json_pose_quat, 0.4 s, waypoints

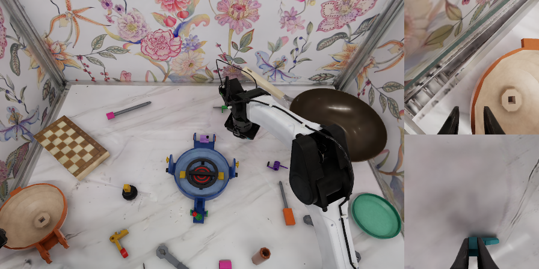R 499 -147 27, 33 -20 -92, -53 -85 0, 11. L 140 502 72, 44 28 -85, 71 -69 14, 30. Camera 8 8 696, 58 -1 -81, 0 -100 1
{"right": {"position": [0.499, -0.147, 0.027], "rotation": [0.053, 0.943, -0.268, 0.188], "gripper": 0.011}, "left": {"position": [0.140, 0.502, 0.072], "rotation": [0.039, -0.879, -0.392, -0.267], "gripper": 0.030}}

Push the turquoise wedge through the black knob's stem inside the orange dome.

{"right": {"position": [0.499, -0.146, 0.027], "gripper": 0.000}, "left": {"position": [0.139, 0.499, 0.063], "rotation": [0.037, -0.878, -0.396, -0.266], "gripper": 0.000}}
